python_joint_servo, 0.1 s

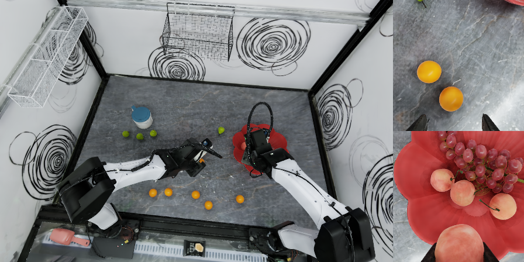R joints 26 80 51 -40 14 38, 291 -212 109, 42 -8 -90, -26 -97 -4, 36. L joints -48 95 51 -11 0 -1, 268 8 70, 38 -41 -83, -73 -69 1, 54. Camera -38 4 896, 48 3 -88, 9 -100 2
right.servo_j([0.447, 1.391, 0.897, -0.704, 0.248, 0.665])
right.gripper.move(0.036)
left.servo_j([-0.835, 1.653, 0.893, -0.198, -0.002, -0.026])
left.gripper.move(0.054)

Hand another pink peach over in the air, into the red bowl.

right.servo_j([0.434, 1.390, 0.878, -0.738, 0.265, 0.650])
right.gripper.move(0.022)
left.servo_j([-0.831, 1.651, 0.880, -0.175, -0.020, -0.029])
left.gripper.move(0.053)
